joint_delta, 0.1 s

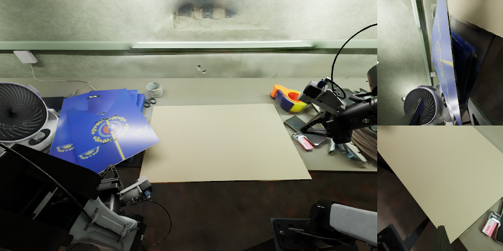R joints -19 66 65 -78 -33 -68, 218 -305 218, 32 47 -83, 80 -60 -3, 0. L joints -102 108 25 -75 -60 -68, 134 257 91, 95 27 -18, -19 1 -98, 58. Camera -87 0 578, 66 4 -75, 4 -100 -2

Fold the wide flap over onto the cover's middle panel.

L490490511499477492499
